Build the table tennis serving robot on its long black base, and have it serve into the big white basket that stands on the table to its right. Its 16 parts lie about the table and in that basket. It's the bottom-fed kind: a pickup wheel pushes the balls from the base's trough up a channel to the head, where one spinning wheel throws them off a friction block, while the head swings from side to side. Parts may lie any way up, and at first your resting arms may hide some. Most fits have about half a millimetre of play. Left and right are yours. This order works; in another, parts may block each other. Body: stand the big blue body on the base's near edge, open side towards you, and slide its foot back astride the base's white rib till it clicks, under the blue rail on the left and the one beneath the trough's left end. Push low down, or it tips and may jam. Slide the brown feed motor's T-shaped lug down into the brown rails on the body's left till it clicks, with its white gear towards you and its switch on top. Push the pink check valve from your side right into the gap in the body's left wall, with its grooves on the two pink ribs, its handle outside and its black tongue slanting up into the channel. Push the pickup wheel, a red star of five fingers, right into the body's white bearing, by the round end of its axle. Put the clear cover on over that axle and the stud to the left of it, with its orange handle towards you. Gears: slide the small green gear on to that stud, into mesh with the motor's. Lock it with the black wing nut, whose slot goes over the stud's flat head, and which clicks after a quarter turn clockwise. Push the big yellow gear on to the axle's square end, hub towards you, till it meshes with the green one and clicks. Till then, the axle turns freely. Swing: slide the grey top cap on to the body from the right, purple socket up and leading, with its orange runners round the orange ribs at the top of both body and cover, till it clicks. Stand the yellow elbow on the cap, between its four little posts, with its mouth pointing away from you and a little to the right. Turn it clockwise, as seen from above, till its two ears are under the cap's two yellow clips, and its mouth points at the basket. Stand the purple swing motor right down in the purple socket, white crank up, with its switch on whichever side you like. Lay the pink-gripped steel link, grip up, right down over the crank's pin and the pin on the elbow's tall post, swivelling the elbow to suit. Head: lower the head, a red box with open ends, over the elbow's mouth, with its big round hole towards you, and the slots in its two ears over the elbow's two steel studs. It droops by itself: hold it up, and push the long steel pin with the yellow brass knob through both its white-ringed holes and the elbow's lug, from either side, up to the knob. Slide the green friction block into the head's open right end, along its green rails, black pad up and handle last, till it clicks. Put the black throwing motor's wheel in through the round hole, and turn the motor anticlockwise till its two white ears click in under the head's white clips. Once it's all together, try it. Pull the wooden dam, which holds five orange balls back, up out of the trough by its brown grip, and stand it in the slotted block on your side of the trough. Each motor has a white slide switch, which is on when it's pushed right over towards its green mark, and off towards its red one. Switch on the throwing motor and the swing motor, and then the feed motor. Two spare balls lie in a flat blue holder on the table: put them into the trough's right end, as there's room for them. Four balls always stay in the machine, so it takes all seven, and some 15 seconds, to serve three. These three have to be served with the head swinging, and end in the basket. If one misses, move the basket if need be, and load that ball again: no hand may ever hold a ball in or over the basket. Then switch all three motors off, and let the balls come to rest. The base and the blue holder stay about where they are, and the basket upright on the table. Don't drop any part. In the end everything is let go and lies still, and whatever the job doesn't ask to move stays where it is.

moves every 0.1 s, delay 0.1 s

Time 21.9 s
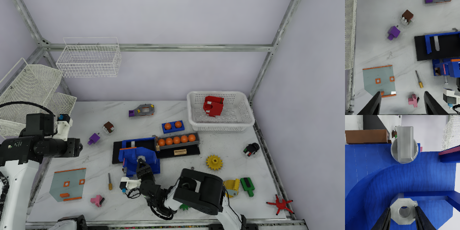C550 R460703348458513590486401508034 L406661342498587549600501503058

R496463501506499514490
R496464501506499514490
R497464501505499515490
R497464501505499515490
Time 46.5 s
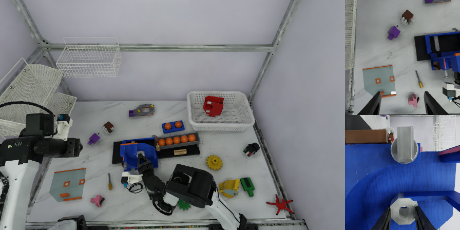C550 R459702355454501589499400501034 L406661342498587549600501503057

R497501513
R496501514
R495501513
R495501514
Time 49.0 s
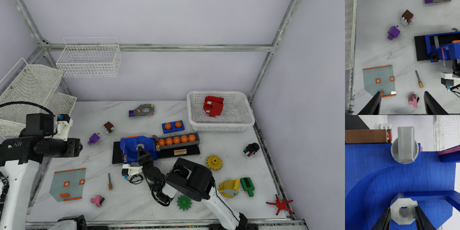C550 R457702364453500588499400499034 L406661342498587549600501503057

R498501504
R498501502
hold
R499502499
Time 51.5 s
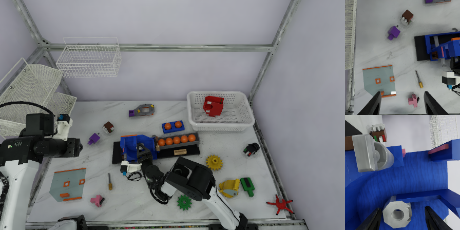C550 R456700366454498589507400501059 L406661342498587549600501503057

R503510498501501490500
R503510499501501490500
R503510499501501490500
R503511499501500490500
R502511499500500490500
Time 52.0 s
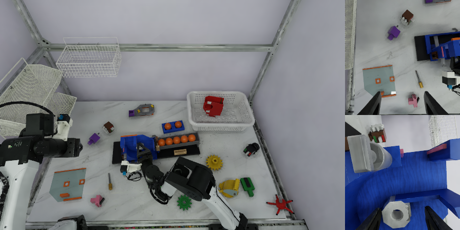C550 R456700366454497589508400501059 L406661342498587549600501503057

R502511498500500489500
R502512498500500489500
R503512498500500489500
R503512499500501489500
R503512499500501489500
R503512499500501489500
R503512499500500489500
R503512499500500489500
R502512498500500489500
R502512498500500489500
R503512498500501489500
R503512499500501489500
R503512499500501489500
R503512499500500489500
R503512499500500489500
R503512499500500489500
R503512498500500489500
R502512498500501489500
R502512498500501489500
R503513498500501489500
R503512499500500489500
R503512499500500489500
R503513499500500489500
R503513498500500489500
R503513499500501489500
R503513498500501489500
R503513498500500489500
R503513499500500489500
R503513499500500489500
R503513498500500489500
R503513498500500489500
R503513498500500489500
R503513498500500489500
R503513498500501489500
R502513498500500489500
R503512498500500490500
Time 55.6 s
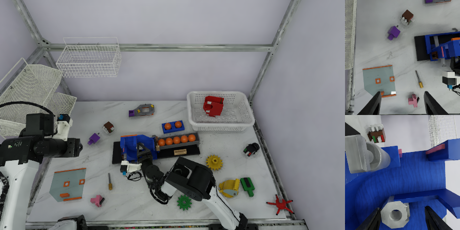C550 R456699366454497589508400501059 L406661342498587549600501503057

R503512499500501490500
R503512498499500491500
R503512498499500491500
R503512499499500491500
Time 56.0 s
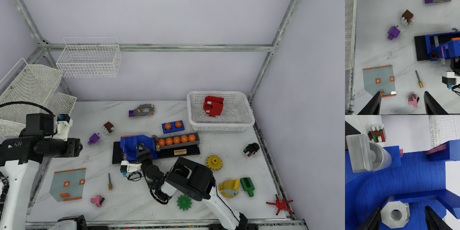C550 R457699366454497589507400500059 L406661342498587549600501503057

R503513498499500491500
R503513498499500491500
R504508492500501493500
R506502486501501495500
R510502482501501495500
R510502479501501495500
R508503483501501495500
R508507487501501494500
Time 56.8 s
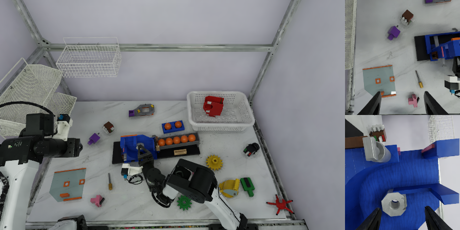C550 R458699362454497589506400501059 L406661342498587549600501503057

R508509490501501494500
R509511490500500493500
R508511489500500493500
R507511489500500493500
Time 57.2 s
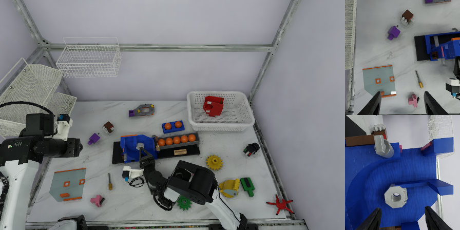C550 R461700359454498589505400501059 L406661342498587549600501503057

R506510489500500493500
R506509490500500493500
R505508493501500493500
R504507495501500494500
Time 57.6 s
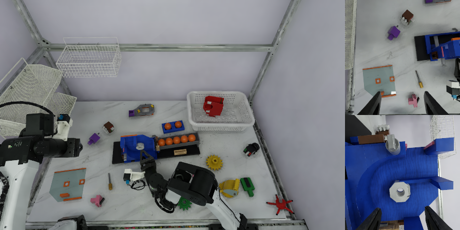C550 R461701357454499589504400502059 L406661342498587549600501503057

R503507496501500494500
R503508496501500494500
R503508496500501493500
R503508496500500493500
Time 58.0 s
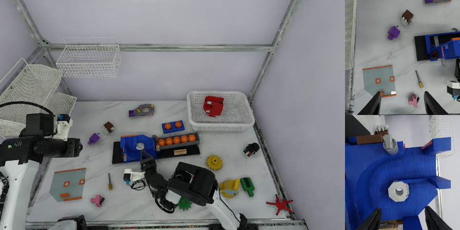C550 R461700357454499589505400501059 L406661342498587549600501503057

R503509496500500493500
R502509496500500493500
R503510496500500493500
R503510496500500493500
R503510496500500493500
R503511496500500493500
R502510496500500493500
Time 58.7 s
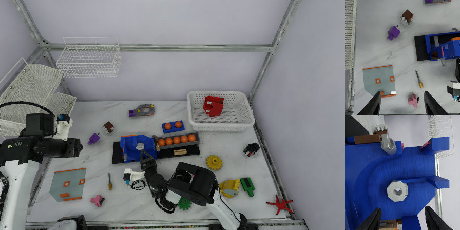C550 R462700357454499589505400501059 L406661342498587549600501503057

R502509497500500494500
R501508497500500494500
R502508497500500494500
R501508497500500494500
R501508497500500494500
R501508497500500495500
R502508498500500495500
R502508498500500495500
R502508498500500495500
R502508498500500495500
R502508498500500495500
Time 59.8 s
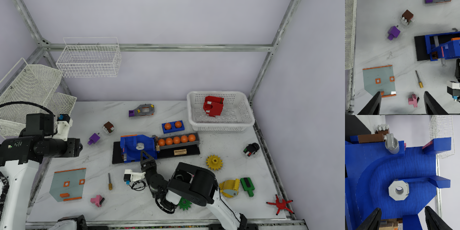C550 R462701356454499589503400501059 L406661342498587549600501503057

R501507498500500495500
R500506498500500496500
R500505499
R500505499
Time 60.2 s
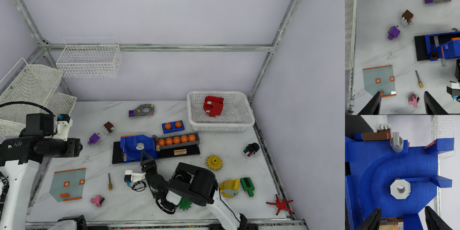C550 R462701356454500589501400500059 L406661342498587549600501503057

R500505499
R500505499
R500505499
R500505500
R501505500
R501504500
R500504500
R500504500
R500503500
R500503501
R500504500
R500504500
R491507501496496494486
R482510501492491489486
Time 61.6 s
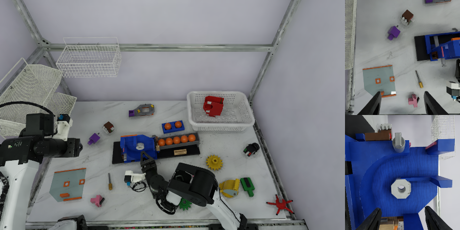C550 R462702356454501589499400501054 L406661342498587549600501503057

R477512500488487486479
R473509499486485486486
R475510496484484487479
R480516494481484486486
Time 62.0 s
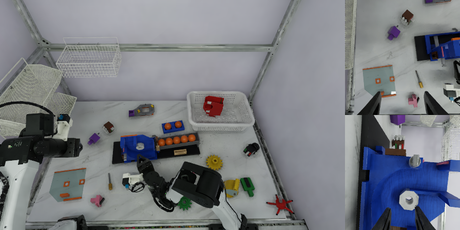C550 R457705354446515583485401508030 L406661342498587549600501503057

R487521490479485485481
R490520487478486485488
R495518483477487486487
R499516481476487486494
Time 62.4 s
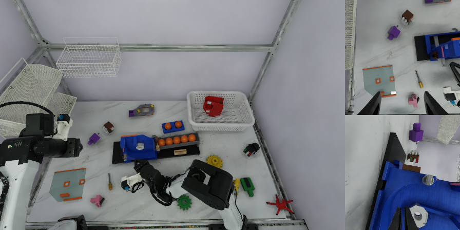C550 R453709351439537570469407521003 L406661342498587549600501503057

R501519487475489487500
R501520493474490487500
R500517497480493491500
R500515499485495494500
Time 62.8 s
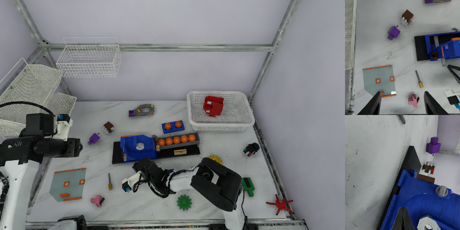C550 R453712349438558553454419535000 L406661342498587549600501503057

R499513500490497496500
R497510504493498498500
R495509506494499499500
R496512509495500498500
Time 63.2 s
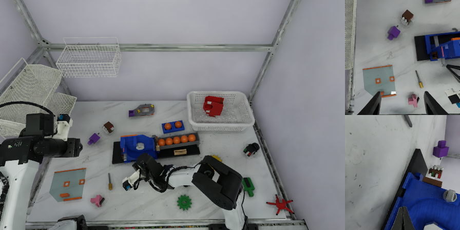C550 R453713348438562548451421538000 L406661342498587549600501503057

R497514509495500498500
R497512508496500498500
R498510506496500498500
R498508504496500499500
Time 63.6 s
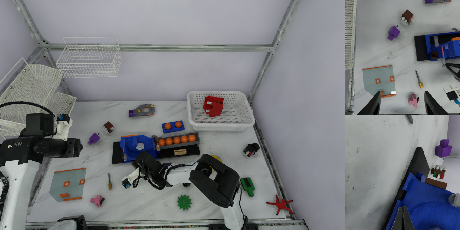C550 R452715350439563547451422540000 L406661342498587549600501503057

R498507503497500499500
R499507503497500499500
R499507503497500499500
R499507503497500499500
R499507503497500499500
R499507503497500499500
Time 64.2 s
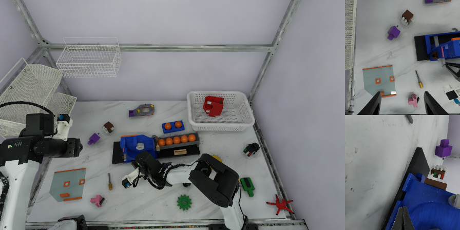C550 R452715350439563547451423540000 L406661342498587549600501503057

R500507502497500499500
R501505501
R500502500
hold
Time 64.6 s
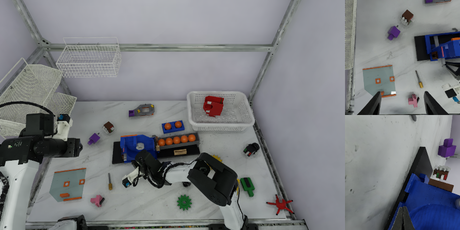C550 R452717351439565546450424541000 L406661342498587549600501503057

hold
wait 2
R499501504
R499501509
R499501513
